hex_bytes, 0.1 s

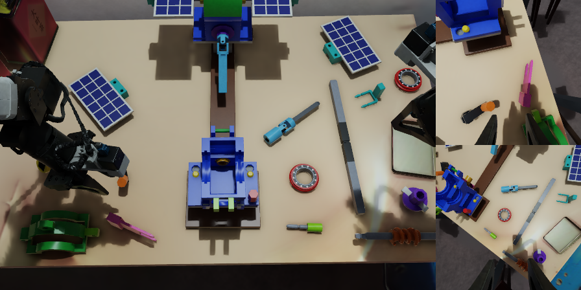R 270 550 292, -38 88 29, 80 16 58, 36. L -207 722 256, 54 82 -20, -24 -8 -97, 32. Camera 856, -1 91 41, 100 1 0

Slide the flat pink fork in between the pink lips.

8008008008008008009E77D48298397F37F5838AA8
